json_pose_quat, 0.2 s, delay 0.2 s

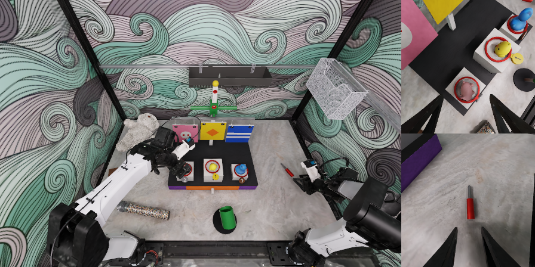R 298 -422 37, 65 32 -69, 41 -91 -4, 44. L 307 133 167, 34 -41 -85, -76 -65 1, 80. Camera -55 59 792, 65 0 -76, 0 -100 0
{"right": {"position": [0.298, -0.422, 0.037], "rotation": [0.099, -0.901, -0.183, -0.382], "gripper": 0.044}, "left": {"position": [0.307, 0.133, 0.167], "rotation": [0.120, 0.873, -0.403, 0.248], "gripper": 0.080}}

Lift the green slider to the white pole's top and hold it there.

{"right": {"position": [0.308, -0.423, 0.044], "rotation": [0.092, -0.884, -0.200, -0.413]}, "left": {"rotation": [0.120, 0.873, -0.403, 0.247]}}
